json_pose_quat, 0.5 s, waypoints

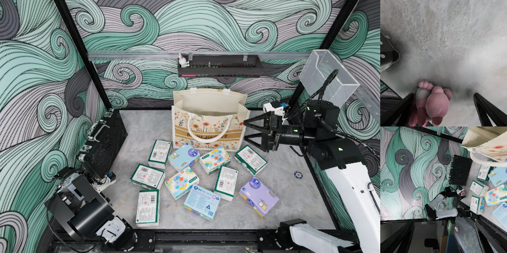R 231 -113 430, 28 94 -21, 12 -25 -96, 93. L 167 470 25, 16 0 -99, -64 -76 -10, 93. Camera -125 66 880, 64 0 -77, 0 -100 0
{"right": {"position": [0.231, -0.113, 0.430], "rotation": [0.612, -0.775, 0.042, -0.150], "gripper": 0.093}, "left": {"position": [0.167, 0.470, 0.025], "rotation": [0.028, -0.936, 0.342, -0.075], "gripper": 0.093}}

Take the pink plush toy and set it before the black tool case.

{"right": {"gripper": 0.094}, "left": {"position": [0.161, 0.468, 0.074], "rotation": [0.024, -0.936, 0.342, -0.078], "gripper": 0.094}}
